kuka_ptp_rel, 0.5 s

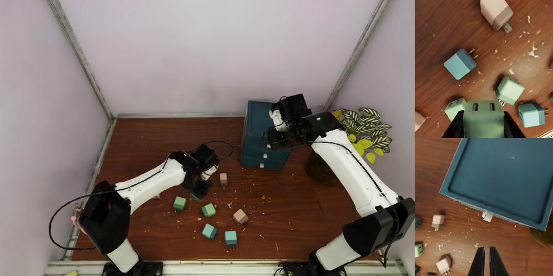R joints 19 90 98 -67 7 6, 369 -187 274, 51 6 -86, 21 -98 5, 5. L joints -43 95 72 -54 -1 -2, 260 83 111, 16 -13 -98, -62 -79 0, 40. Camera -122 48 893, 63 1 -78, 1 -100 0

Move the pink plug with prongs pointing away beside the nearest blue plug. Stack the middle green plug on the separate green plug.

R: PTP_REL {A1 -5.88, A2 11.97, A3 14.20, A4 -1.79, A5 -2.46, A6 -2.98}
R: GRIP(0.0)
L: GRIP(25.8)
